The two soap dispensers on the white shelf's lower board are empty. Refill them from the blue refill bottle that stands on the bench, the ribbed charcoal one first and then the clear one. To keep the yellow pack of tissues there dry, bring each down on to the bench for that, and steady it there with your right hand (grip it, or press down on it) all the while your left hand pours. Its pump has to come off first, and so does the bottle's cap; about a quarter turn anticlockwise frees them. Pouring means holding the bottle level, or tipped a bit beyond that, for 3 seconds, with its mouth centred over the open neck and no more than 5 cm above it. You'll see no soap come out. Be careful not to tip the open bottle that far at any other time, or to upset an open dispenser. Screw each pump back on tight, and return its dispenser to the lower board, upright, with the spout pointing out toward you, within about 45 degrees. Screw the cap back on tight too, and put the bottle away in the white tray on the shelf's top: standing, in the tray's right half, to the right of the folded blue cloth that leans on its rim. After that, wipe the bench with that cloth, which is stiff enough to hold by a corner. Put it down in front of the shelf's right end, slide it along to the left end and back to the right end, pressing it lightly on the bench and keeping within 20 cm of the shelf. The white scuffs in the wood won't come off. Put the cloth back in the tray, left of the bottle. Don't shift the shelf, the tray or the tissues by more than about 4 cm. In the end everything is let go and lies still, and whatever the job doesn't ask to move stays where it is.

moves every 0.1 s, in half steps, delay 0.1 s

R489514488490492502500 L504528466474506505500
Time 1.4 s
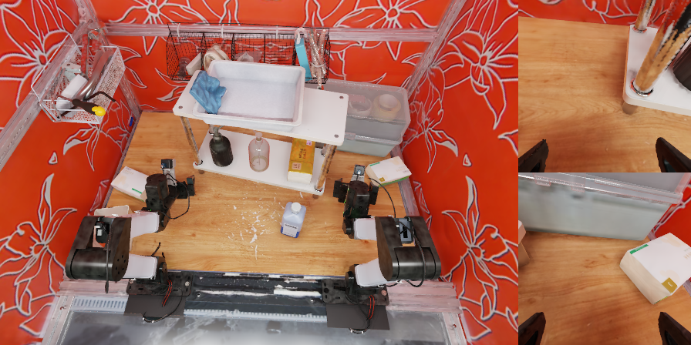C557 R589717381533540586594483472094 L430717386510546588599491493094

R479528477478482507500 L507556432450514508500
R472518465476476511500 L510526413444520512491
R470504457477472513500 L516488413447526514491
R464498448477466515500 L518454411451528514488
R457502440471460517500 L520444403449532516492
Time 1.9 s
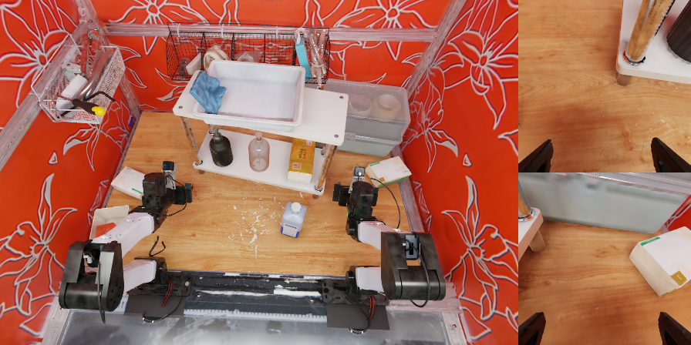C557 R586716377522547585598487482094 L431715377513562578599495488084

R449494434471452519500 L536442400451536518489
R441480435473446521500 L550436404455542518493
R435458439483440521500 L590438416467554515495
R431448441491436518500 L615442431477560515500
R427458437495432514500 L641462432481570513500
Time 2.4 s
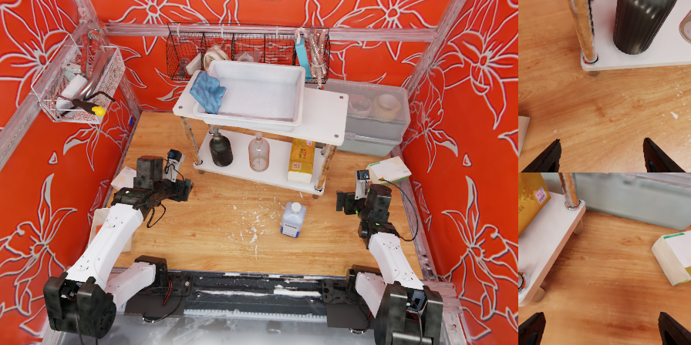C557 R580709367496556583600496508094 L442696367524574563593500464071

R423466437498428510500 L647476435481572515500
R417478436502424508500 L645480436485572515500
R415482434506422506500 L647476437487574513500
R413484434510422506500 L645472438489574513500
R415482434512422505500 L647470437488576511500
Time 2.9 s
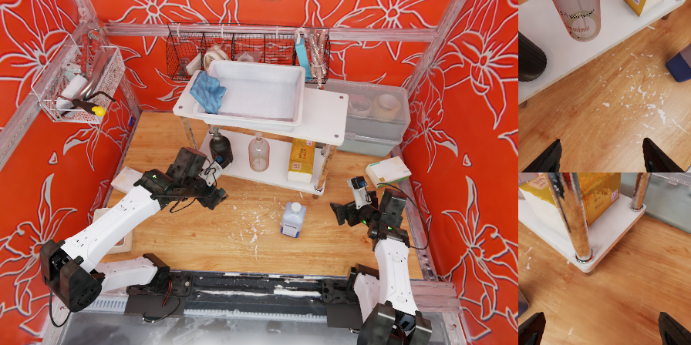C557 R570706356463556574589501545094 L475690356544581539564502423071

R419480437514424505500 L645472440489574513500
R423478439514428507500 L641474440489572513500
R425482443514432509500 L636482446489566513491
R428484447513436511500 L630488448491562512491
R428488449513442511500 L616498457491552512488
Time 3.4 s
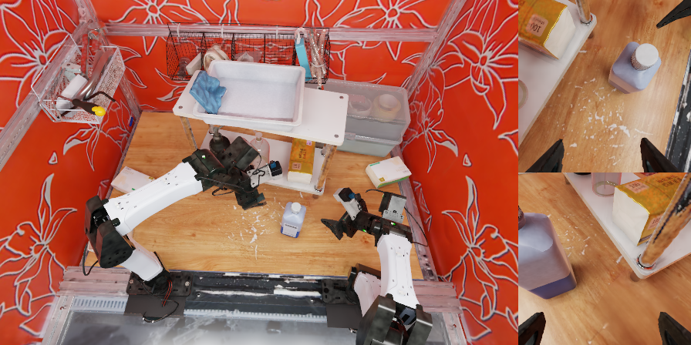C557 R558705346435552555564499577094 L507684349551585513524501403065

R428490451511444514500 L606502461493544512492
R440492459507456514500 L575502471494530508493
R452492466503468512500 L549500476494522506500
R471490475500480510500 L517500479494512504500
R481488483498488510500 L503500484494508504500
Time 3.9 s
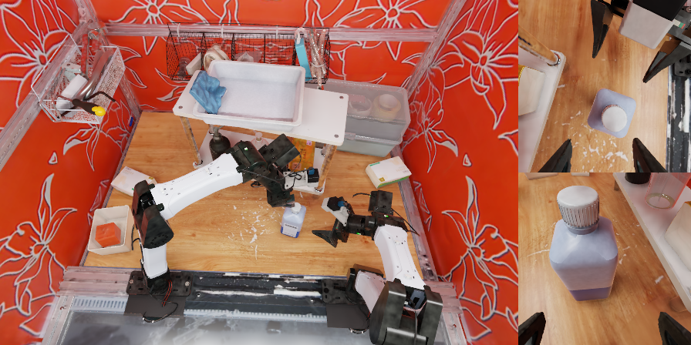C557 R548707340421549536541498591094 L527684346549587502503501400053

R487488487498494510500 L497504482494508504500
R489488488498494510500 L497502484494508504500
R489486488498496508500 L499502484494506502500
R489488488498496508500 L499502484494506502500
R492490490498496508500 L499504486496504502500
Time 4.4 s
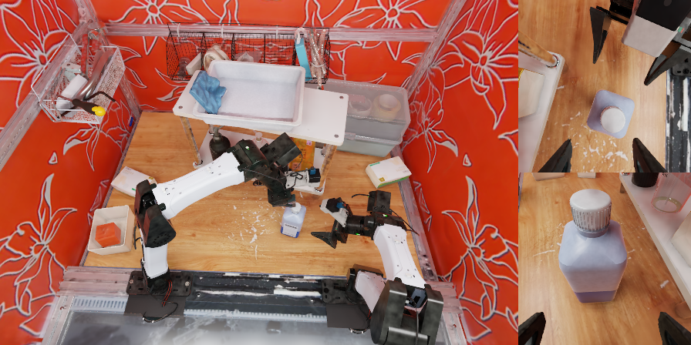C557 R547707339419548534538498592094 L527683345549587501502500400053

R494492494498498506500 L500504490
R496494496 L500502496
hold
hold
hold
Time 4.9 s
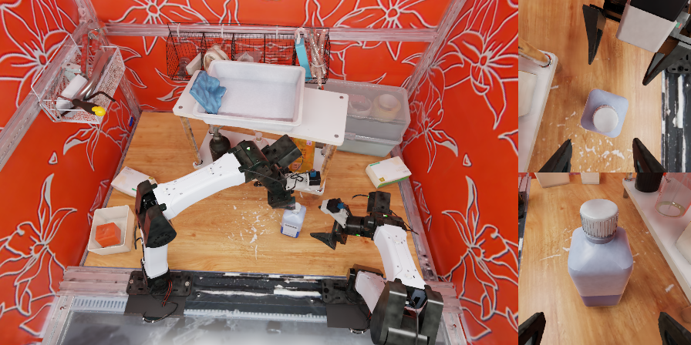C557 R546706337417546533537501593094 L527684343548588499500498400053

hold
R497492516506502506500 L502508502502498502500
R491484532513502511500 L504516504502498506500
R482486535517502517500 L512532499502498508493
R475494531515500521500 L516544497503498512493
R471504521513500523500 L516548499503498512500
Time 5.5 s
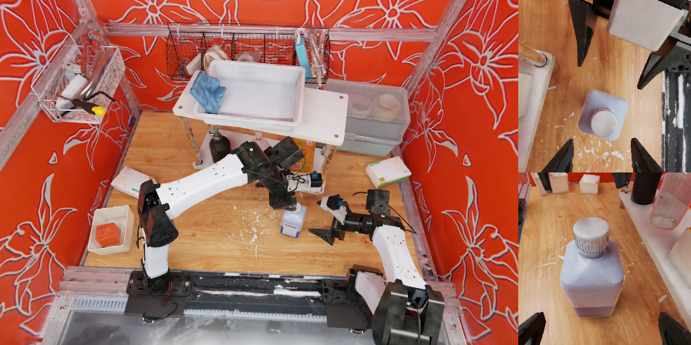C557 R544704340415540534536497593094 L528686343546589498499498400048

R471502521513500523500 L516546503502496510500
R471498521515500521500 L512538507504496508500
R473492521517500519500 L510530508504494506500
R477492521517500519500 L504520508504494504500
R481494517515500517500 L502514508502494504500
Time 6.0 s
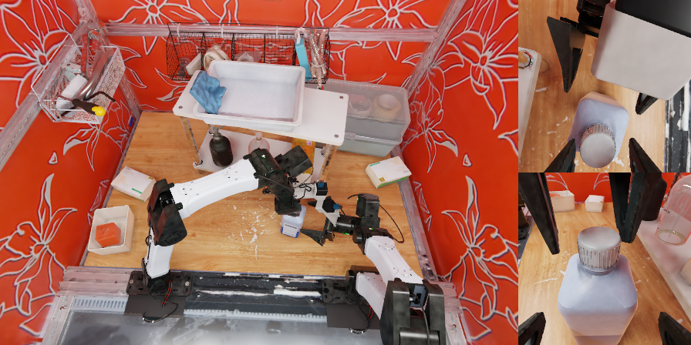C557 R537706341409526533534498594094 L531693341541591496497497400046

R485492517517500515500 L498512508502494504500
R485486517521502513500 L498510508502494504500
R486500509511500512500 L496508508502494502500
R488520499498500508500 L496506508504494502500
R494516498 L498506506
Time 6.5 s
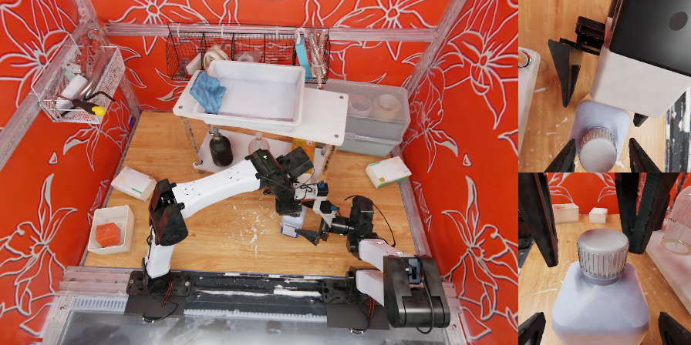C557 R533708342406517531531500595094 L531694342541591497498497400046

R498506502 L496506504
R502494504508506502500 L496504500
R502498504506506500500
R502502502
R502504502 L500496498
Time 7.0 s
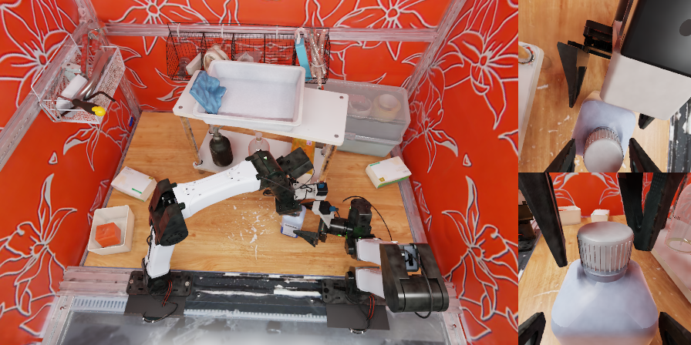C557 R532709341406516530530502595094 L531695343540592499500499400046

R504504504 L500496498
R504504506 L500496500
R502502506 L500496500
R502502504 L500494500
R502502502 L500494500
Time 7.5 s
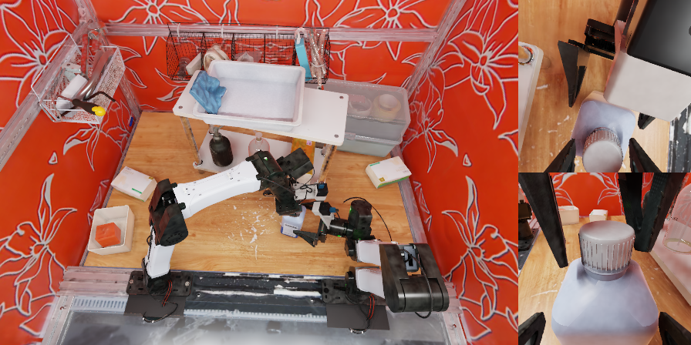C557 R533709342407516532532500595094 L531696342539592499500499400046

L500494500
L500494500
L500494500
L500494500
L500496500
L500496500
L500496500
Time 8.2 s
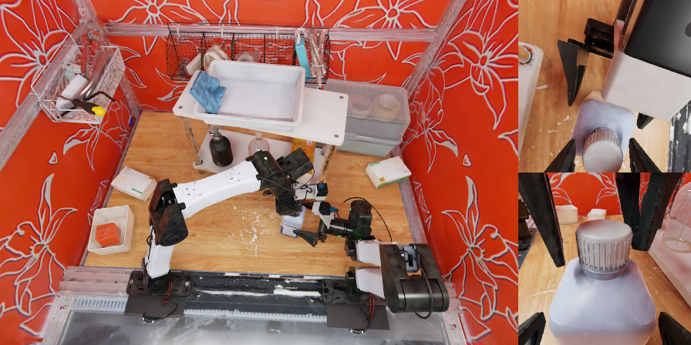C557 R533709342407516532533500595094 L531696342539592499500499400046

L500496500
L500496500
L500496500
L500496500
L500496500
L500496500
L500496500
R500500500500498500460 L500496500500500498460
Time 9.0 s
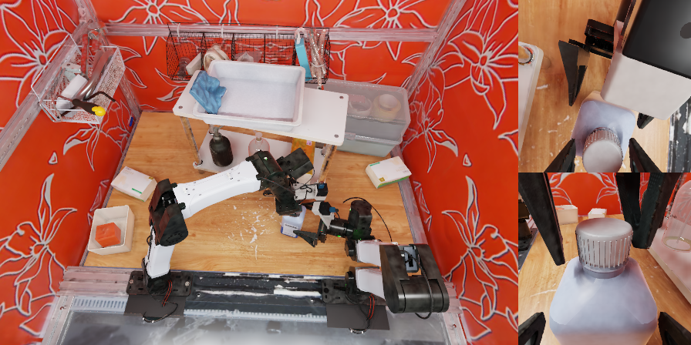C557 R533710342407516532533501595094 L531695342540592499500499400046

R500500500500498500460 L500498500500500500460
R500500500500498500460 L500498500500500500471
R498498498500498500460 L500498500500500500471
R498498500500498500460 L500498500500500500471
R498498500500498502460
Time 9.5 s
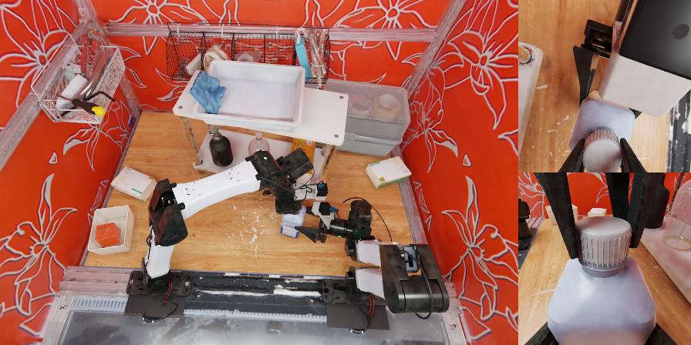C557 R533710342407516532533501594064 L531695342540592499500499400030

L501498514500470498490
L501496526500438498490
L495496524502414498490
L491498522502400500490
L485498519504392500490
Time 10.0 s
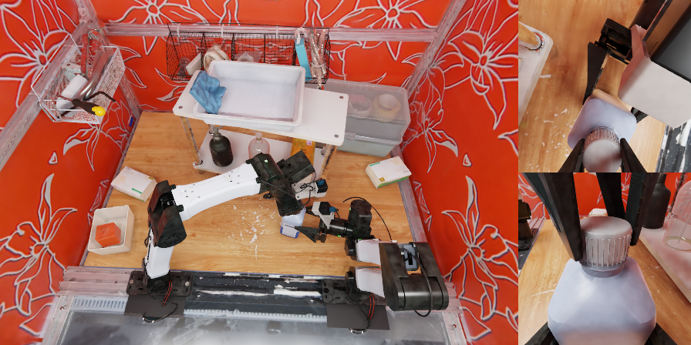C557 R532710342406516531532501595064 L531695342538592506522498403030

L481500517504390500490
L477500515504388502490
L471500513504390504490
L466500511506390508490
R504506504 L462506512507388512490
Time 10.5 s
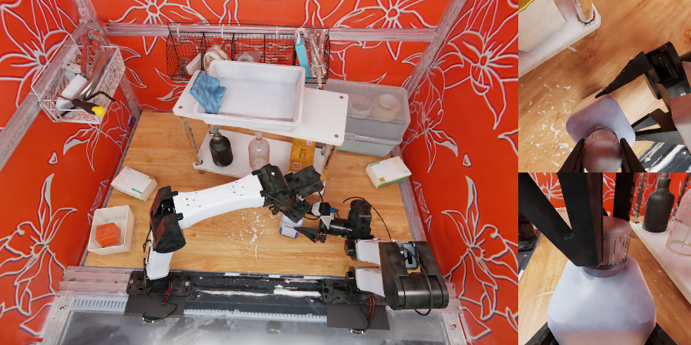C557 R532709341405514529529500596064 L530694342528592526573498432030

R504508506498506496490 L464508512507392512490
R504508506498506496490 L466506509509398512490
R504508504498504498490 L484504511508426508490
R502504502 L502506508508452506490
L506508506508474506490
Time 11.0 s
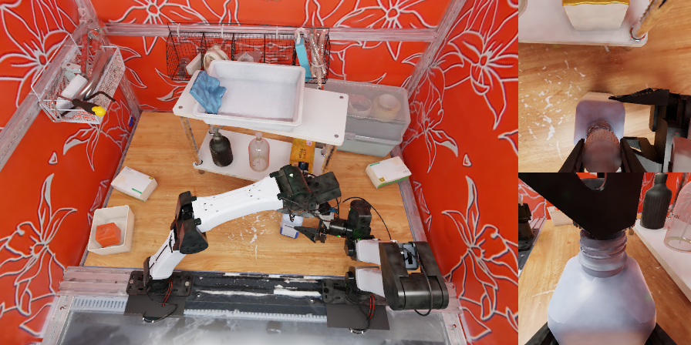C557 R532710342406516531532501595064 L532689343513592538598493482030

L504508510508486506490
L488502511510498504490
L480492511514506499490
L446492506514514501490
L424478505516522497490
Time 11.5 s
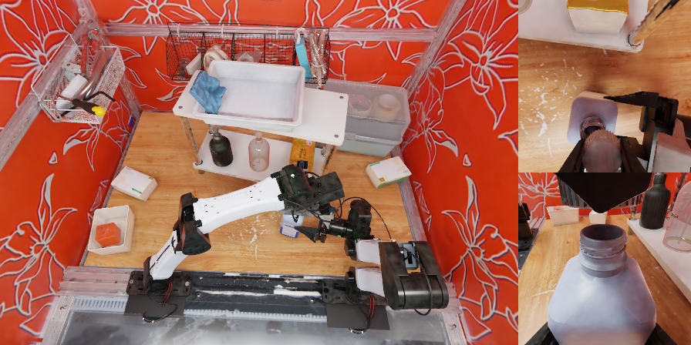C557 R532710342406516531532501595064 L531688342514591539598491485030

L398478504514526497490
L390486503512530499490
R500500500498502500490 L374508502508528504490
R502500502496502500490 L364528494504530510490
R496498508492506498490 L351544491501528514490
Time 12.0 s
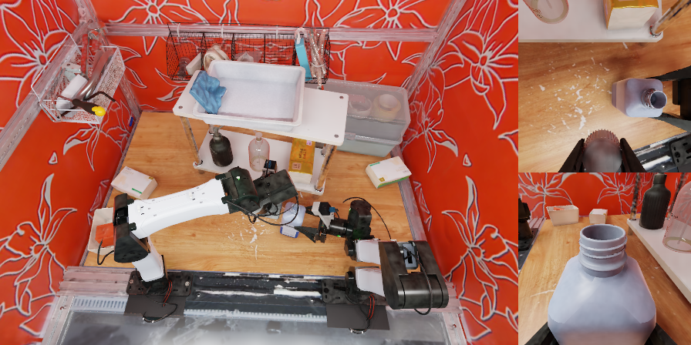C557 R532710342406516531532501595064 L506683340522589541595490470030

R491494512486510499490 L349550489497526518490
R475472523490514498490 L349556487495526518490
R461452532496514500490 L351562485495528520490
R444434543504518502490 L353568486495526520490
R432418557514524505490 L359568486495524518490
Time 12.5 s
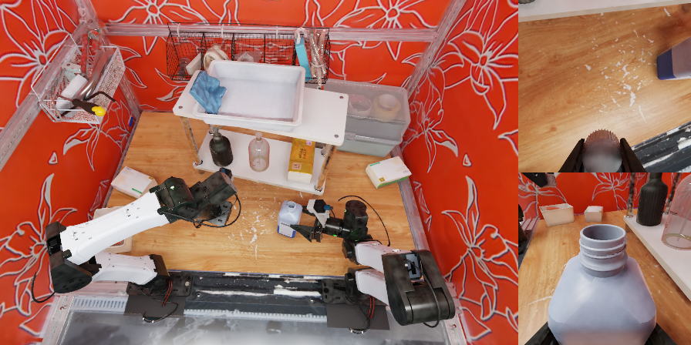C557 R528708343408520535537505593064 L473689337522590537592494460030

R416422558518524507490 L367574488497518516490
R404426554519526511490 L375582487497514514490
R398436551517524511490 L391588489497508512490
R398436549519524513490 L406586494498506510490
R404428552521524515490 L424582497500504506490
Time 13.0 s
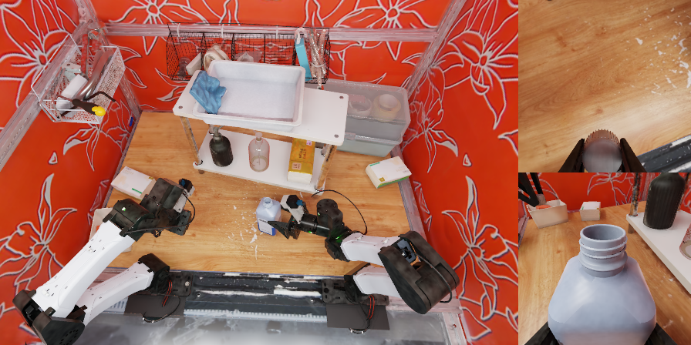C557 R508708345412527539542505591064 L442702336517590540593498464030

R406426550521522517490 L432582501500504506490
R412428548519522519490 L440578503502506504490
R414428544519522519490 L442574507504506504490
R412430544517524519490 L438572509506502504490
R410434544515526519490 L434572511508496504490
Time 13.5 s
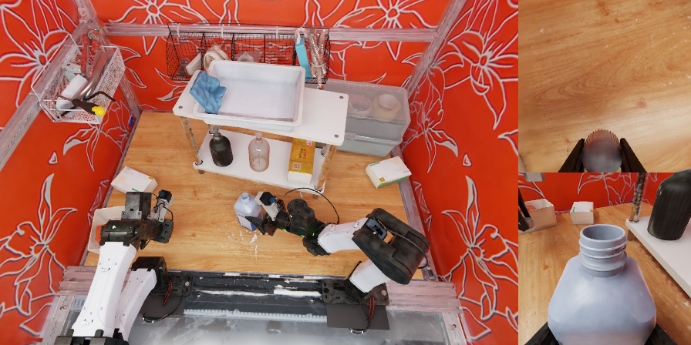C557 R492709350417528548550501587064 L425717335510590542597501475030

R394436547515528517490 L446574506504494502490
R382440547513528517490 L460576502500492500490
R370442546511528516490 L488566497496500498490
R366446542511528514490 L502560492492504494490
R366446540509528514490 L508540494494506494490
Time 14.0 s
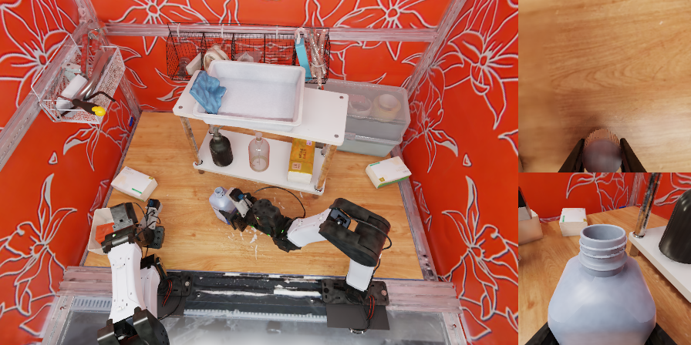C557 R471708355422528556558498581064 L417728335505590543599502485030

R363446536509528516490 L508528494496504494490
R373444534509524518490 L508520496496504496490
R381442527509522522490 L508520494496504496490
R405446522509516524490 L508520494494504496490
R421450516509514526490 L508520492494502496490
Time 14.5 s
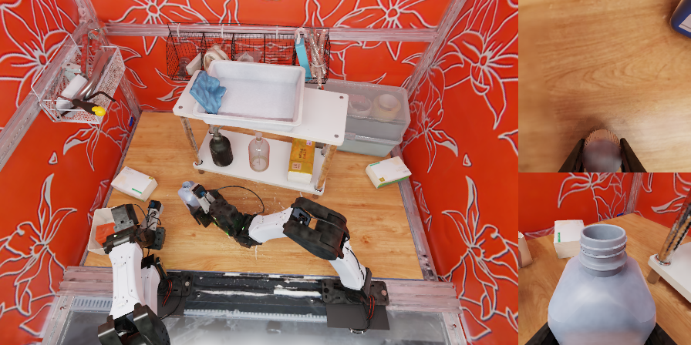C557 R446708360428526565566496575064 L417730335506590543599502483030

R448462510509510524490 L508516492494502496490
R466476507507508522490 L504510496
R480490503505504518490 L502504498
R486502501503504512490
R488500499502502510490
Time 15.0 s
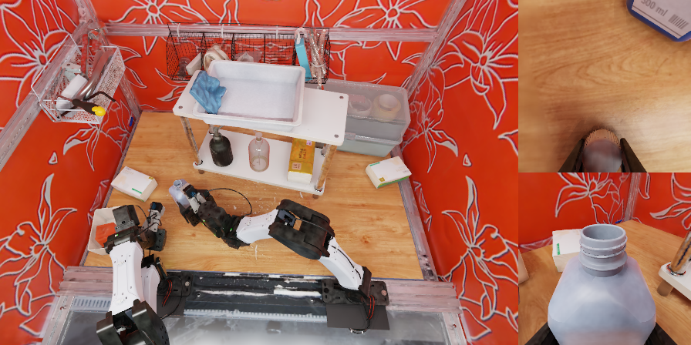C557 R439709362430519568569498572064 L418732334508591541598499483030

R488500497502502506490
R490498496
R490498496
R490498496
R490498496
R490498496
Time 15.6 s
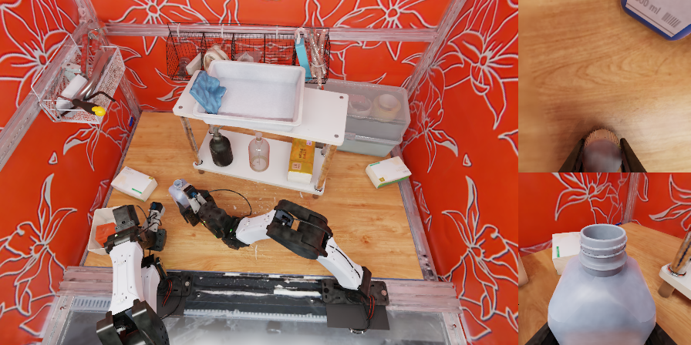C557 R439710362430518569570499571064 L418732334508591541598499483030

R492498496
R496498496
R496498496
R498498496
R498498496
R498498496
R498498496
R498498496
R498498496
R498498498
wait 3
R500498500500500500531 L500500500500500500519
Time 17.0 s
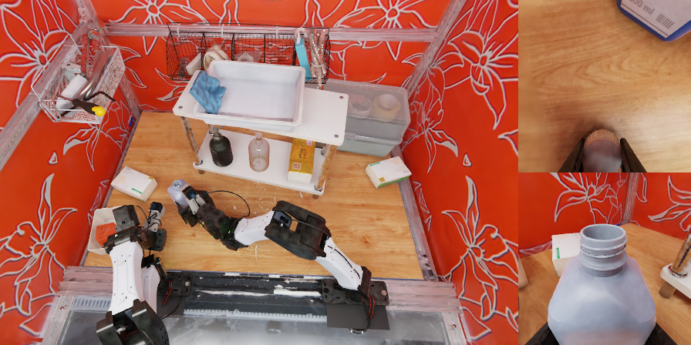C557 R438710362430517570571499571064 L418732334508591541598499483030

R500498500500500500532 L500500500500500500518
R500498500500500500527 L500500500500500500517
hold
R504500506
R504500506
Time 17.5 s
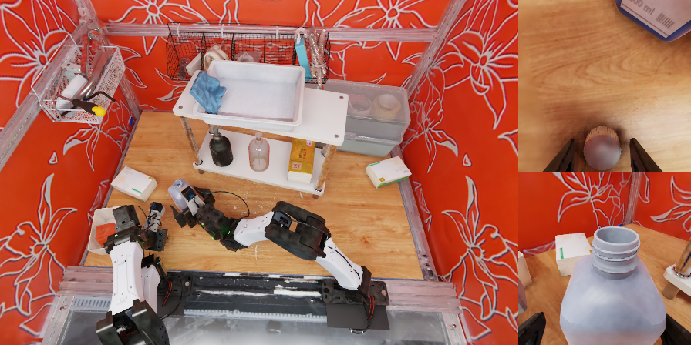C557 R437709361429517569570499572094 L418732334508591540598499483048

R504500506
R516490495500504504500 L506494490496500498500
R529482485502504506500 L511486479490500494500
R563482467500512504500 L507460482492500496500
R590474454500518502500 L502434494
R620460461498536502500 L502416506500504502500
R641456480498554502500 L506414508500506502500
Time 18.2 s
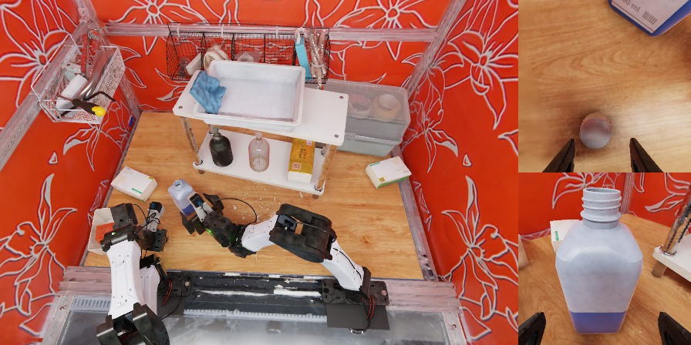C557 R447713355433522571572497569094 L419727332509592538598497482048

R647452510500566504500 L514418505496512500500
R645458528500572502500 L518418505492516500500
R613468563504566502500 L520416507490520500500
R582476588508560502500 L522416507490522502500
R549496616510552500500 L522416507490522504500
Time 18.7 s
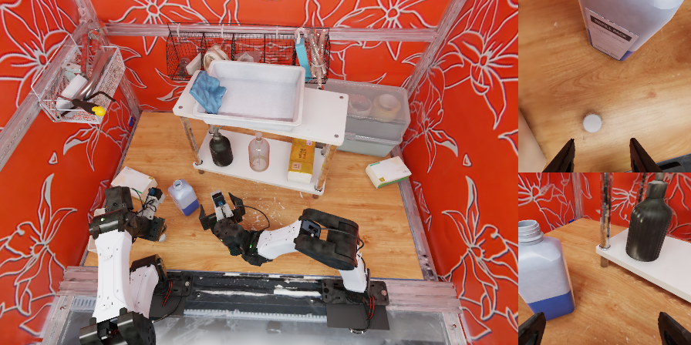C557 R468703359462518591592499539094 L423707336515592536595497468048

R528510639510550500500 L522416505490522504500
R515526617508538498500 L520416505490520506500
R510528590506528496500 L518418505488520507500
R508514548504518496500 L518418503488522507500
R505502526504512498500 L516418503488522507500
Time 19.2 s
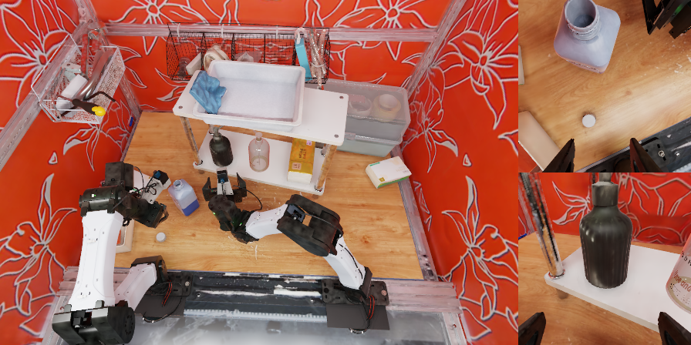C557 R470705381484514598599501516094 L429690339520593530588497452048

R508500510502508496500 L516420507492522506500
R510508504502506494500 L517420511496522506500
R510512502500504494500 L513438513498516506500
R508512502500504494500 L507454514500510506500
R508512502500504494500 L500478506498506506500
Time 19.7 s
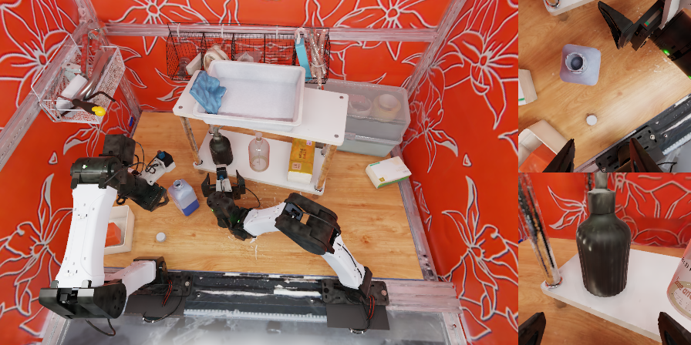C557 R470704382485513598599502515094 L433676344523594526580497441048

R506512500500504494500 L496486500
R506510500 L494492500
R504504500 L494494502
L494494504
L494494504
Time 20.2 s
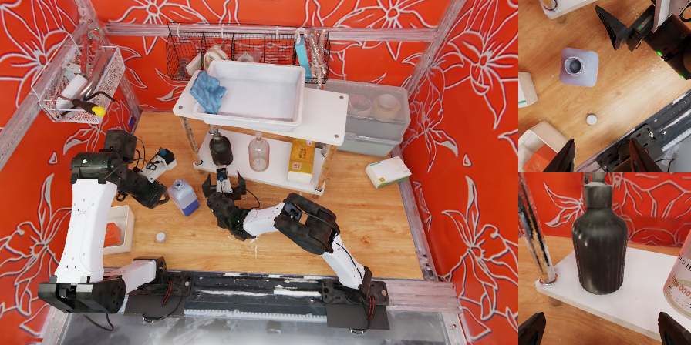C557 R471705382487513598599499513094 L433675343523594525580497440048

L494494504
L496496502
hold
hold
hold
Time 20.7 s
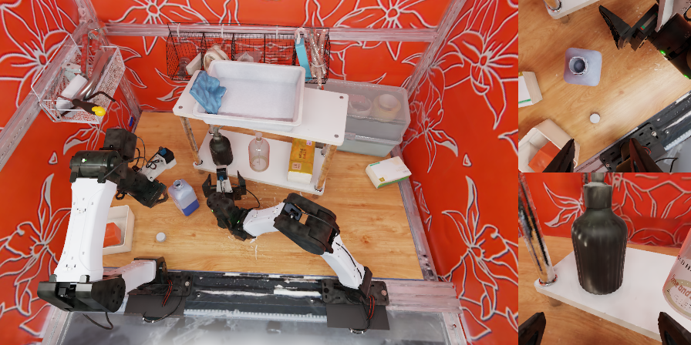C557 R471705382487513598599499513094 L433674344520595525580499440048

hold
R493502512502496498500
R485502527502494498500
R480502553504494498500
R477498575504494502500
R480496585506496504500
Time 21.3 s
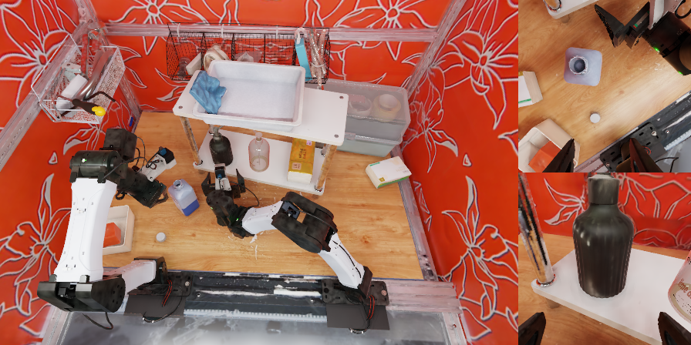C557 R469707386487513598599497514094 L433674344520595525580499440048

R480496581506496504500
R479496575506494504500
R479496573506494504500
R483494561506496506500
R486492549504498506500
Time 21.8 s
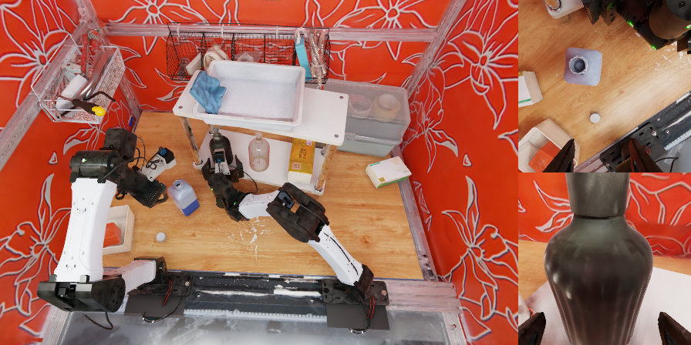C557 R468707403488510599599498512094 L433674344520595525580499440048

R489494527
R489496513
R492498504
R492500504
R492500504
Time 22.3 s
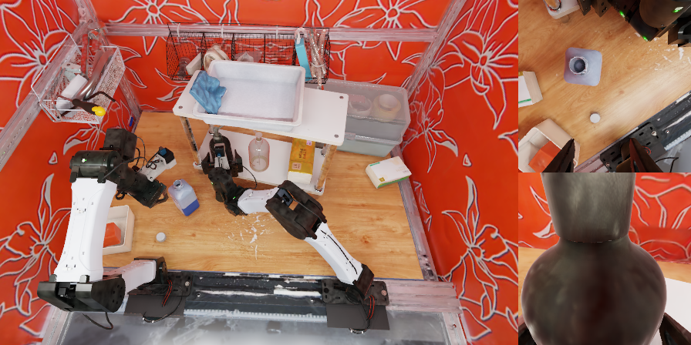C557 R467706407488508599599499512094 L433674344520595525580499440048

R494500504
R494502504
R496502504
hold
hold
hold
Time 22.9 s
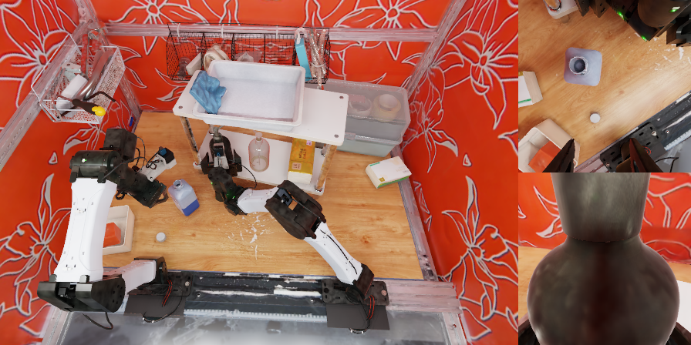C557 R466707407487508599599499513094 L433674344520595525580499440048

hold
hold
R500498500502500500460
R500498500502500500460
R500500498500500500460
R500498498500500500460
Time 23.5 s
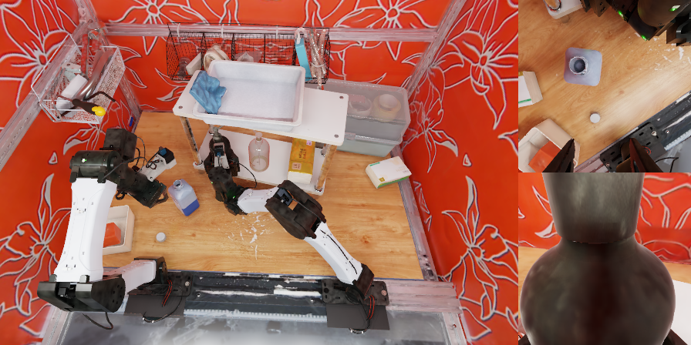C557 R466707407487508599599499513075 L433674344520595525580499440048

R500498498500500500460
R500500498500498500460
R502494496498500498490
R504486494498500494490
R506460490500502498490
R509432484502502500490
R514420457502504504490
R523410433504506508490
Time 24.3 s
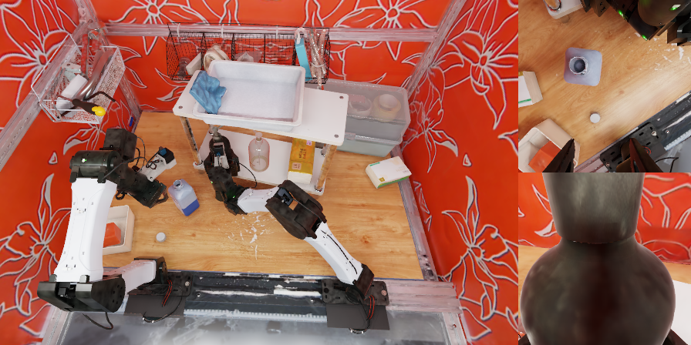C557 R467706407487510599599498513075 L433674344520595525580499440048

R526410403509508512490
R521412381511508518490
R524416373513506521490
R531418375513506525490
R543428380515508529490
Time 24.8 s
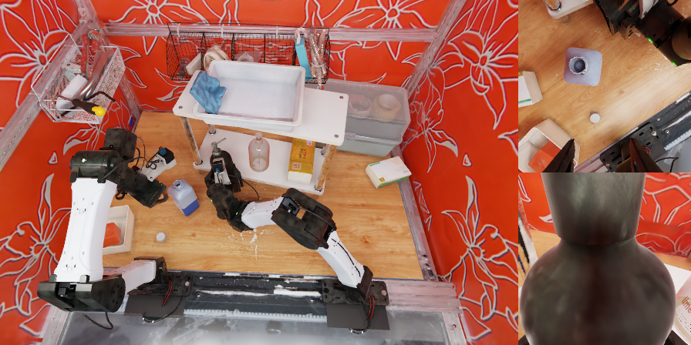C557 R470707384487514598598489515075 L433674344520595525580499440048

R553432388516512535490 L500500500
R563426391518516543490 L500502502500494500500
R567418395518518549490 L500502502500490500500
R566416397518518553490 L524504499498492504500
R564426399516518551490 L546506494496496506500
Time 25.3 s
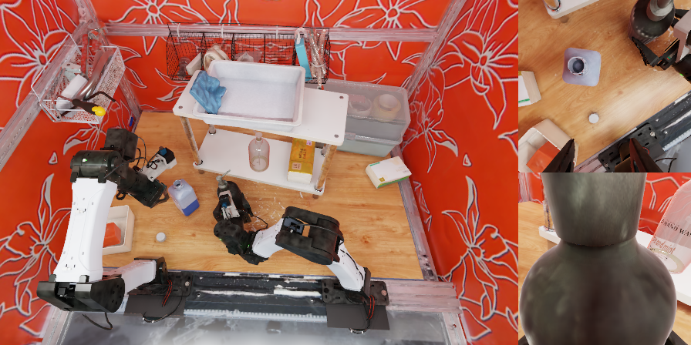C557 R479715362485516598597481518075 L434674344521595525580498440048

R560440409514518549490 L572508491496506508500
R554452418512516546490 L580510494496510510500
R547460434510516546490 L588512496496512510500
R540466446508516544490 L590510498498512510500
R532472461508516542490 L592508498500514510500
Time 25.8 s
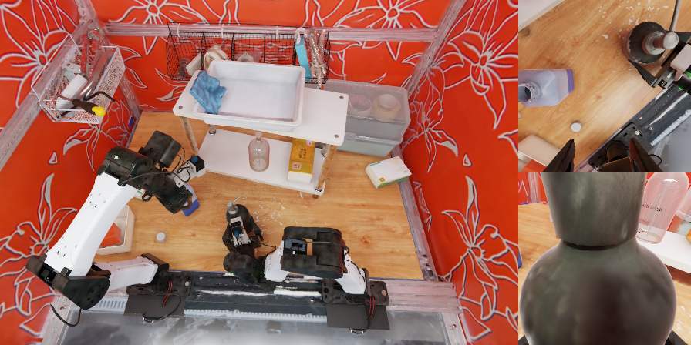C557 R487719342483513598597485519075 L455676338521597514567497426048

R529484471508516540490 L594506498500514510500
R529498477507516532490 L594506498500514510500
R529512481507514524490 L594508500500514510500
R525502485507514522490 L590510502502510510500
R521502487505510512490 L588510504502508508500
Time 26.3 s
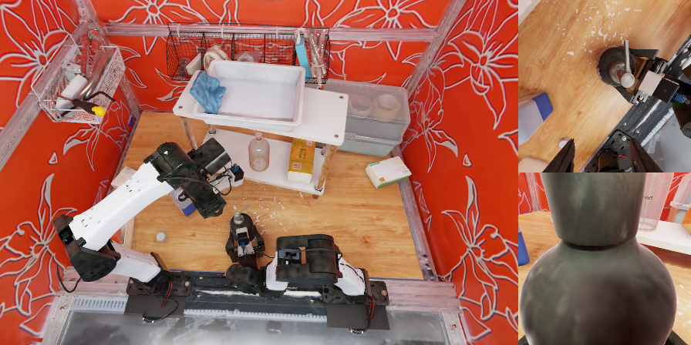C557 R488722338484509598598495517075 L474678335518598507554496416048

R518502489502506506490 L578514507504502508500
R516502491 L570516509504500506500
R516502493 L550514510504498506500
R516502493 L535510512506498506500
R516502493 L517506513506496504500
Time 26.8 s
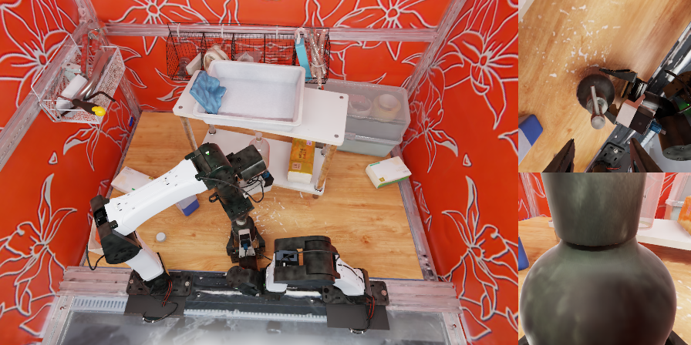C557 R489722338485508599599499515075 L490680333516599504548496413048

R516502493 L505504514506496504500
R516502493 L499504514506496504500
R514502495 L499502514506496504500
R510502500 L497504514506496504500
R506502502 L497504514506496504500
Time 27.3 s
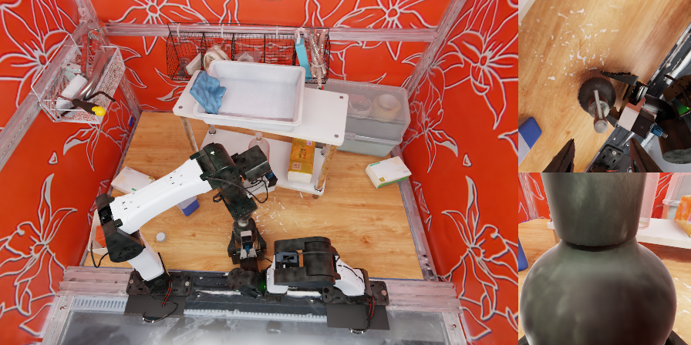C557 R490722336486507599599501514075 L492680333516599504549496413048

R504502502 L497504512506496504500
R504502502 L498504508
R506502502 L498504506
R504502502
R504502502
